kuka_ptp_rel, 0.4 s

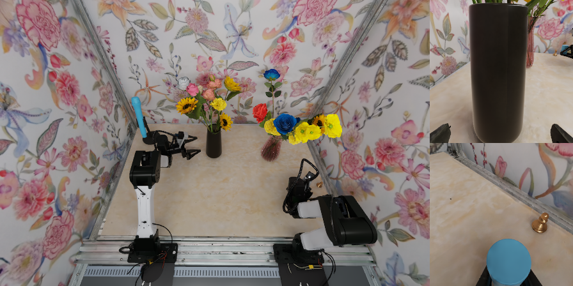R joints 2 86 12 41 42 21, 298 -405 50, 65 -64 -40, -69 -72 4, 29. L joints 1 136 76 61 76 -2, 501 150 112, 26 -97 0, -97 -26 1, 92. Camera -117 55 881, 63 -1 -77, 0 -100 1

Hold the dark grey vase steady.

R: PTP_REL {A1 -1.42, A2 1.54, A3 -0.12, A4 1.83, A5 0.92, A6 0.55}
R: GRIP(22.1)
L: PTP_REL {A1 0.00, A2 0.00, A3 0.00, A4 -0.21, A5 0.00, A6 0.00}
L: GRIP(92.7)
